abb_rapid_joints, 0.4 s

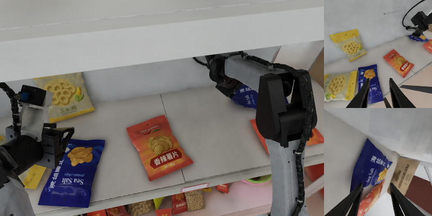R joints 8 130 106 -46 44 -29, 517 -271 90, 34 -65 -68, 35 -59 73, 58. L joints 41 51 61 -62 48 42, 232 265 278, 80 -29 -52, -33 -94 1, 41. Camera -63 69 682, 64 -5 -76, -8 -100 0
T_ROB_R: MoveAbsJ [8.0,130.4,106.3,-46.1,43.6,-29.4], vmax, fine, tool0;
T_ROB_R: g_MoveTo 57.7;
T_ROB_L: MoveAbsJ [41.2,50.6,60.6,-61.6,48.3,42.5], vmax, fine, tool0;
T_ROB_L: g_MoveTo 40.8;

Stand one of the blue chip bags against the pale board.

T_ROB_R: MoveAbsJ [11.1,130.4,96.6,-31.1,52.0,-32.3], vmax, fine, tool0;
T_ROB_R: g_MoveTo 57.1;
T_ROB_L: g_MoveTo 40.1;
